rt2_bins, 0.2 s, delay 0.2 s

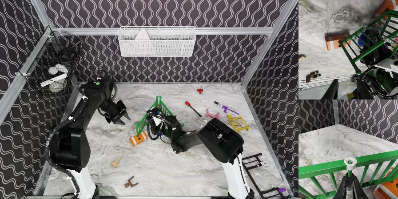R 405 67 81, 69 69 -23, 71 -71 0, 11. L 329 173 177, -2 -50 -86, 52 -74 42, 32. Camera -125 56 891, 63 1 -78, 0 -100 -1

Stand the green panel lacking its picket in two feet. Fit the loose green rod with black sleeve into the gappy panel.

0 127 129 130 129 127 128 184 128 128 128 128 128 128 169
